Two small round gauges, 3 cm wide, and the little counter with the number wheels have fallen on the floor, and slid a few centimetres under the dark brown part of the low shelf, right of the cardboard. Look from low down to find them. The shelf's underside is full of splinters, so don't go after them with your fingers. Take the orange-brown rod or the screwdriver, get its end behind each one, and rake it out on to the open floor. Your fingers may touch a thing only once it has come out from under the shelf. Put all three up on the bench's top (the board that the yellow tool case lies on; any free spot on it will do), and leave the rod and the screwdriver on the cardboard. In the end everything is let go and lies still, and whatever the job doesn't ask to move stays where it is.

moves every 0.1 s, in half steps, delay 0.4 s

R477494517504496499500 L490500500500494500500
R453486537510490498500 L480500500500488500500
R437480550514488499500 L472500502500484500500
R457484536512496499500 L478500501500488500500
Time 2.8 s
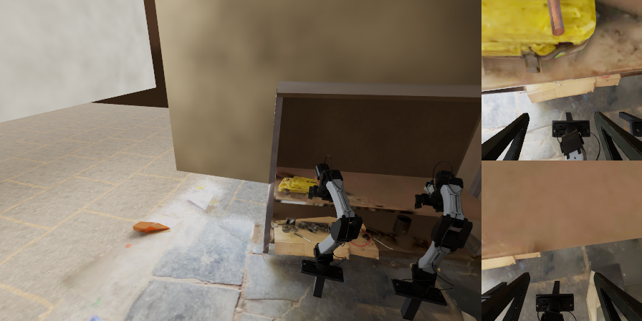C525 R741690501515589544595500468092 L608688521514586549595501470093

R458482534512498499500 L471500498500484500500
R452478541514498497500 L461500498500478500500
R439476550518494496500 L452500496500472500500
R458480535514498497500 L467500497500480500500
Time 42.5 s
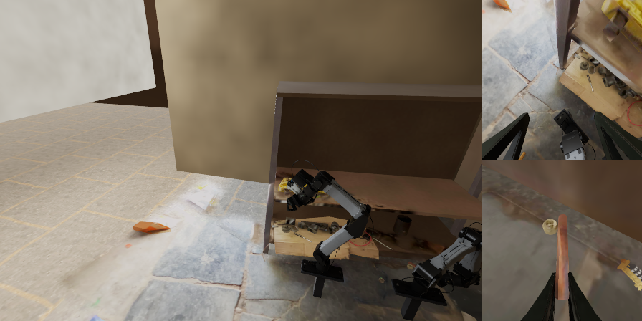C525 R775805493475566571593495537018 L568688506472586542584502554093

R433508453482480520490
R428508448482486522490
R422506441479486525490
R414504434476486530490
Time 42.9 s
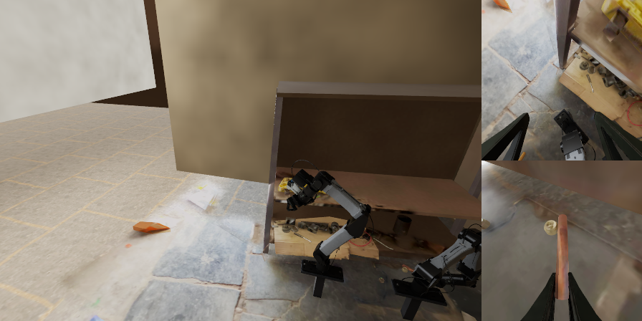C525 R766805489453566559585515550018 L568688506472586542584502554093

R435504446480488521490
R439504444478490521490
R432500439472488524490
R448462450475490518490
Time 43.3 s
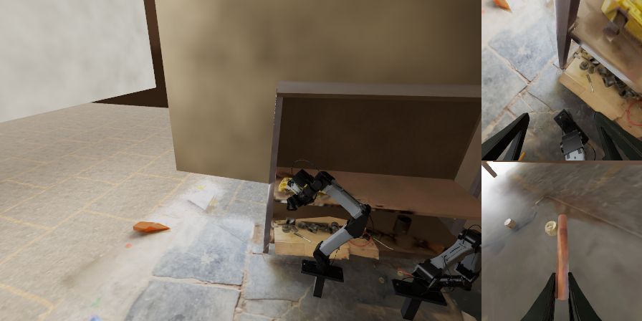C525 R756805483441563550578530554018 L568688506472586542584502554093

R476426466483492506490
R499400494482504504490
R516392517478512503490
R507432515480512504490
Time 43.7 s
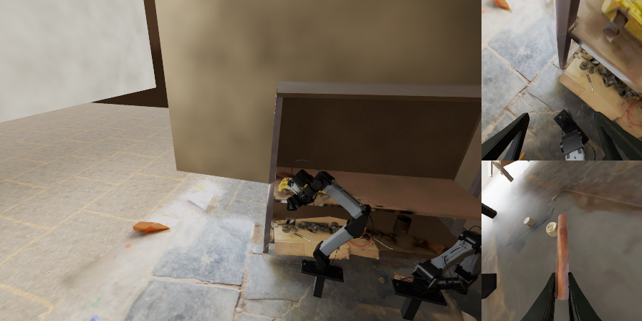C525 R747805477432561541571544554018 L568688506472586542584502554093

R495474507485506505490
R489492498491504506490
R491492496495502505490
R491492496
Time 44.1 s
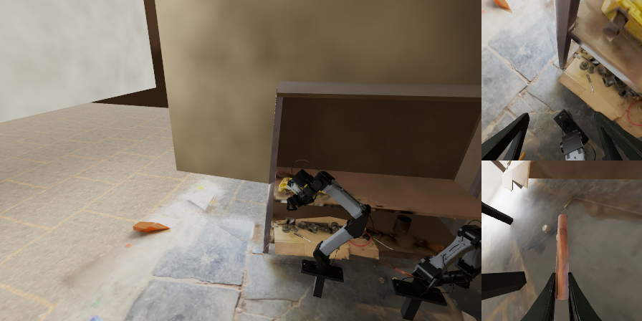C525 R746791476430561536570551549018 L568688506472586542584502554093

R491492496
R491492496
R491492496
R493494495
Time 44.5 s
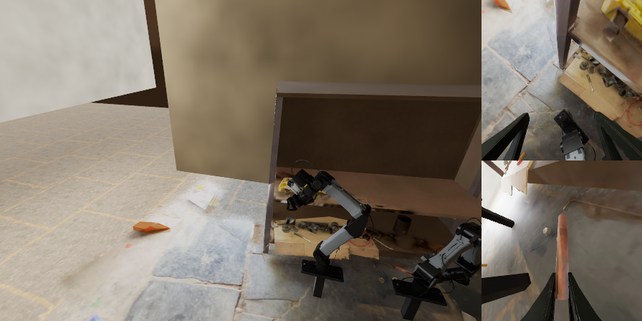C525 R747790477430562535571554546018 L568688506472586542584502554093

R493496497
R497496497
R497496497
R498496498
R498496498
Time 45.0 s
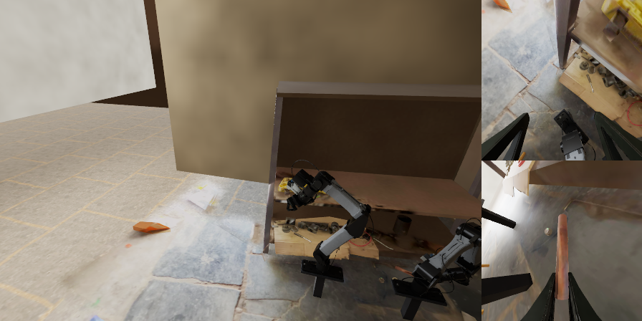C525 R746789477429561535570555545018 L568688506472586542584502554093

R498496498
R498496498
R498496498
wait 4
R533502499504504491490
R564504501506508482490
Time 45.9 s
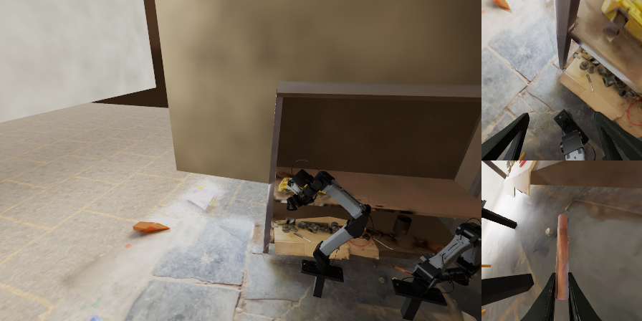C525 R745789477428561535569556545018 L568688506472586542584502554093

R586508502509510476490
R604508500512512471490
R608510499514512470490
R608510499516510470490
R608512497516510470490
R604514498516512470490
R600516497516512472490
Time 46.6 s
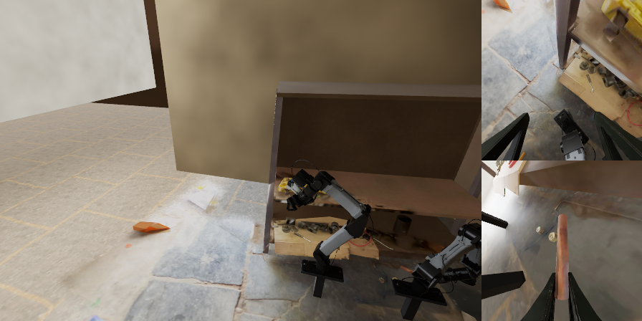C525 R755790477436565540576549543018 L568688506472586542584502554093

R596516498517512476490
R598518498517512476490
R595518496518512478490
R595516494517512476490
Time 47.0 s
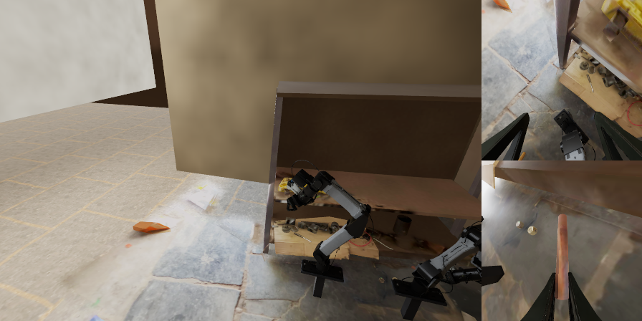C525 R771790477449573547585533541018 L568688506472586542584502554093

R599516493519512475490
R596516492519510475490
R596518488519510475490
R597520485519510473490
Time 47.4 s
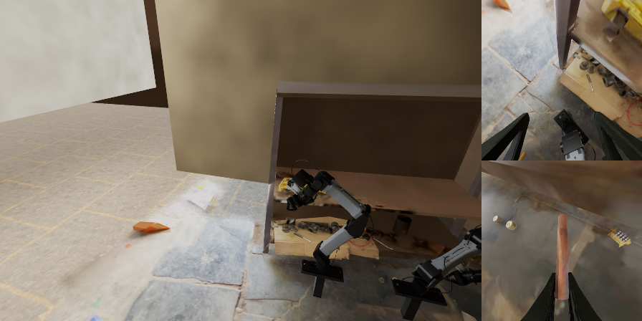C525 R786790477462576553591519538018 L568688506472586542584502554093

R597520483519510473490
R596520480521508473490
R591520476521508473490
R583520476519506475490
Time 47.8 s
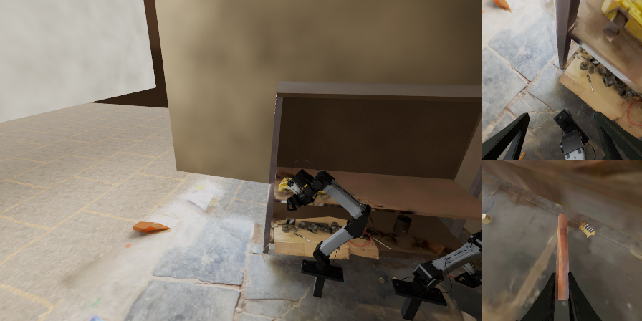C525 R800791475474576560594505534018 L568688506472586542584502554093

R561518481517504482490
R546528494514502487490
R533538503510502490490
R528544506509502492490
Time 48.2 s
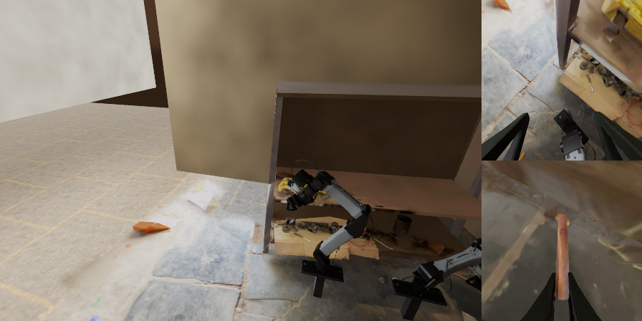C525 R814792473488574566595489530018 L568688506472586542584502554093

R520542506509502496490
R520536506509502496490
R518512508509502496490
R516492509507500494490
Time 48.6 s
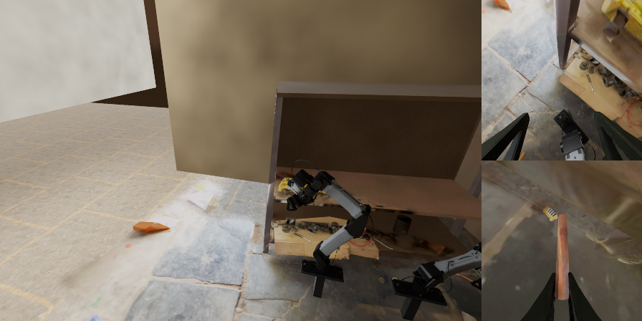C525 R821795472493572569594482529018 L568688506472586542584502554093

R516490507507502494490
R517492504507502494490
R515492505507502494490
R515492505507502494490
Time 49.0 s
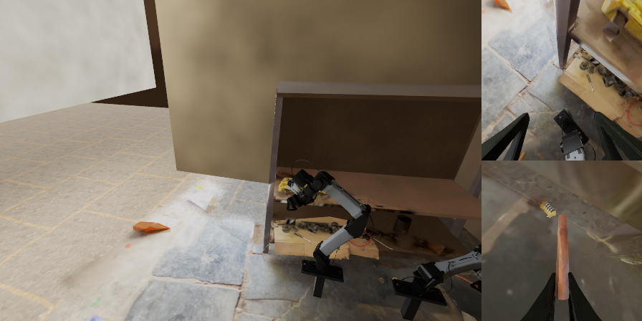C525 R822798472494572569594481528018 L568688506472586542584502554093

R515492505507502494490
R515492503507502494490
R515492503505502495490
R511494502
R511494502
R511494502
R511494502
R511494502
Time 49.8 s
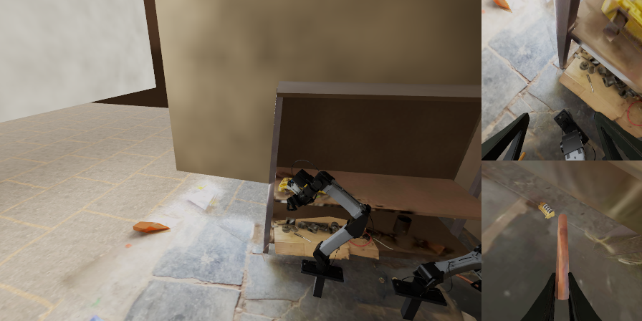C525 R822798473495571570594479528018 L568688506472586542584502554093

R511494502
R511494502
R508494500
R508496500
R506496501
R506496499
R506496499
R506498499
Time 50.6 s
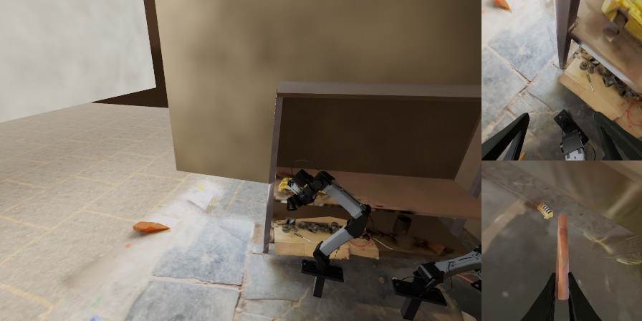C525 R823798473495570571594479527018 L568688506472586542584502554093

R506498499
R506498499
R506496499
R506498499
R506498499
R506498499
R496518517503500503490
R485540536506500507490
R478546540506500509490
R466556550505498515490
R460564552506500517490
R460564553505500515490
R458562554503498516490
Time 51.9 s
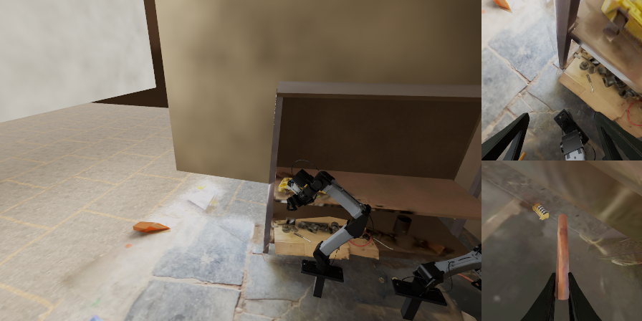C525 R825798475498569572593475526018 L568688506472586542584502554093

R458554535501492516490
R463550518500484510490
R459540490494484518490
R447536472485484526490
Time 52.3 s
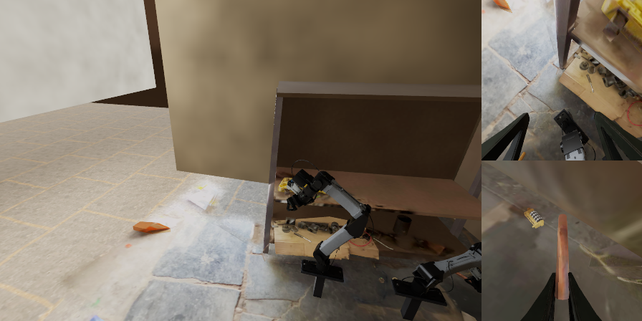C525 R824802484498567574593473527018 L568688506472586542584502554093

R436536469480482533490
R432536470477482536490
R430538470477482536490
R430538468477482536490
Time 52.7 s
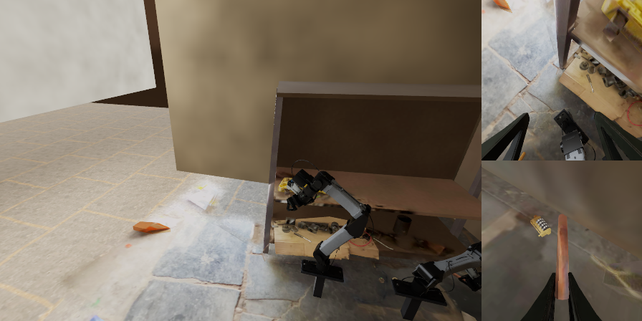C525 R819805487487566574593483532018 L568688506472586542584502554093

R435516455477484527490
R437494446479488519490
R426496442479488519490
R418494440480490523490
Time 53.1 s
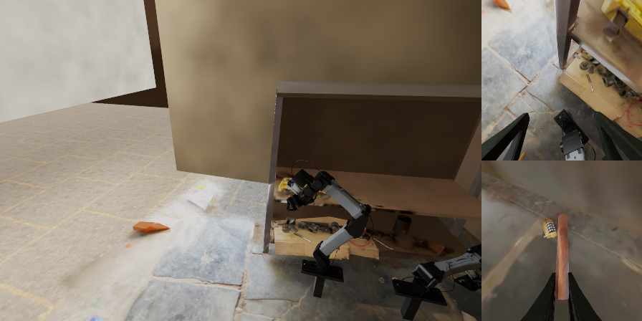C525 R809804484467567567592507538018 L568688506472586542584502554093

R447496452484492514490
R441500451485492515490
R429500448484490520490
R443498455485490515490
